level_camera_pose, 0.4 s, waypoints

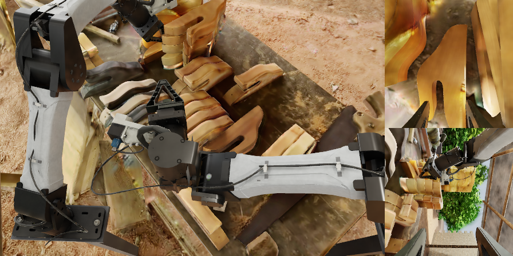R -63 460 326, -14 1 99, -2 -100 0, 63. L -114 590 642, 40 88 26, 55 -1 -83, 47. Camera 657, -2 88 47, 100 2 0
R484615332486501599498400500063 L471648410540588526555499417047

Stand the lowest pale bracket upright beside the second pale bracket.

L474649409543587523552496415048
